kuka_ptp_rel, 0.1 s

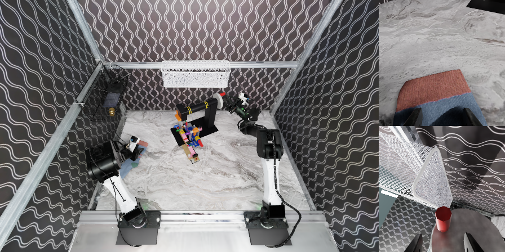R joints 2 145 102 73 -45 102, 621 -166 246, 60 72 35, 34 16 -93, 44. L joints 30 115 47 17 49 47, 404 389 17, 73 -44 -52, -55 -83 -7, 44. Camera -125 62 900, 63 0 -78, 0 -100 0

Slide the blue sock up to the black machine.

R: GRIP(43.9)
L: PTP_REL {A1 -0.20, A2 0.08, A3 0.37, A4 -0.19, A5 -0.03, A6 -0.03}
L: GRIP(44.2)
